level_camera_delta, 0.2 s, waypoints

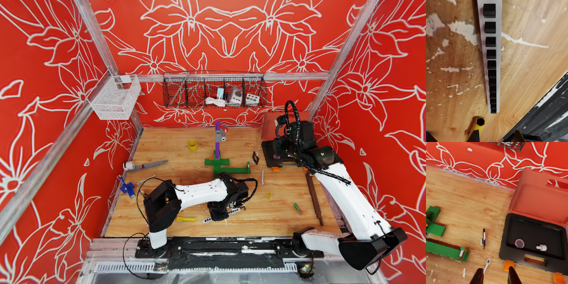R 271 560 487, -10 59 80, 96 -16 23, 20. L -8 810 258, -25 96 -8, 30 0 -95, 31. Camera 881, -1 76 65, 100 1 0

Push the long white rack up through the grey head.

R500500500500500500499 L496519502499500501501
